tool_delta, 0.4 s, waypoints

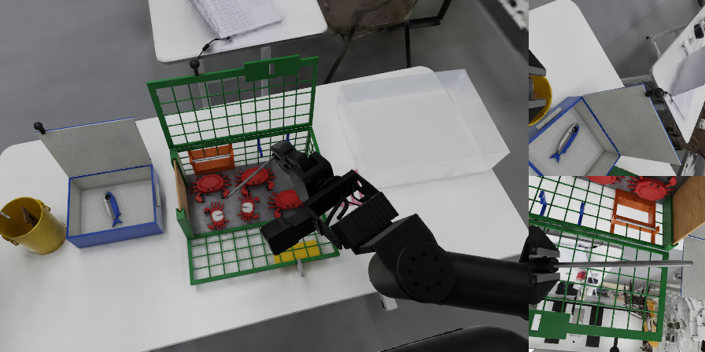R 31 615 375, -51 36 78, -26 -93 26, 15. L -511 656 291, 26 66 70, 91 7 -41, 23. Camera 863, 0 88 47, 100 0 0

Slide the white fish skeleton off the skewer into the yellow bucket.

R500500500500500500485 L446509544499499499477
